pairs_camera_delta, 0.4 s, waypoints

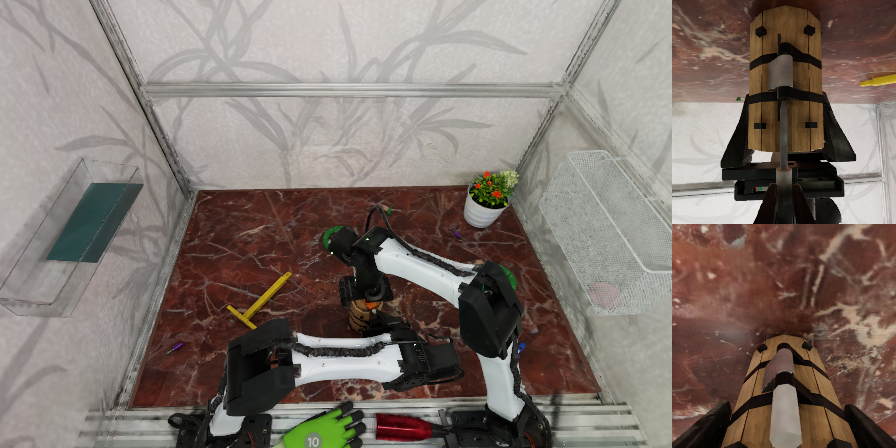R 74 200 879, 0 64 77, 99 -12 10, 79. L 89 208 780, -17 -34 93, -98 13 -13, 10. Camera 885, 1 -63 -78

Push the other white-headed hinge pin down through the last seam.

R: position x=+0 y=+0 z=+0 rotation rx=+0.0 ry=-0.2 rz=-0.1 grip=-7 | L: position x=-1 y=+7 z=+8 rotation rx=+0.0 ry=-0.2 rz=-0.1 grip=-6
